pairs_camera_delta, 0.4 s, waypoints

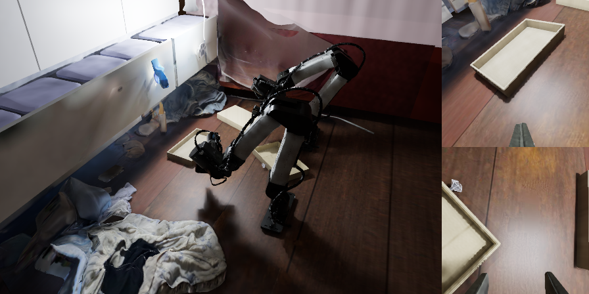R 149 -73 1442, -45 89 0, -89 -45 8, 50. L -59 50 1276, -27 -14 95, 96 8 28, 0. Camera 851, 0 -83 -56

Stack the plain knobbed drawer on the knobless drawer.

R: position x=+49 y=+11 z=-10 rotation rx=+11.0 ry=-4.0 rz=-9.2 grip=+1 | L: position x=+30 y=-3 z=-17 rotation rx=-1.3 ry=+3.3 rz=+3.9
